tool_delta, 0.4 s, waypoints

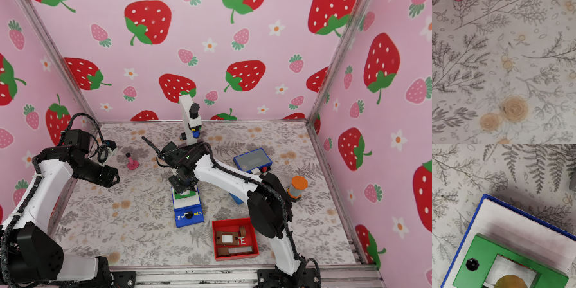R -127 756 438, -23 94 27, 77 1 63, 19. L -388 706 437, 12 94 32, 94 0 -33, 68. Camera 884, 0 77 64, 100 1 0

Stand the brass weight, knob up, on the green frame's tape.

R495499515498499500481 L500500500500500500501
